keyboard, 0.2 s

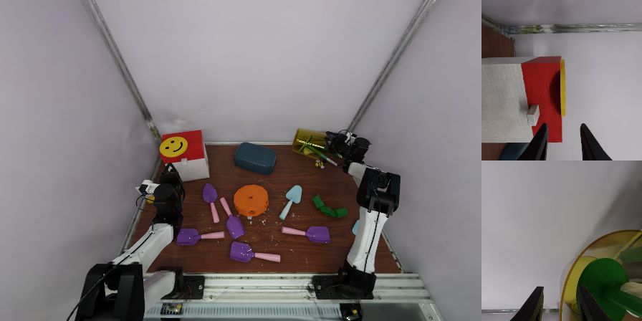R 471 641 707, -36 7 93, 12 99 -2, 33. L -290 564 429, -29 0 96, 1 -100 0, 36. Camera 800, -1 77 64, 100 1 0

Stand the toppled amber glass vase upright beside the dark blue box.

R> a2 f1 w4 x1
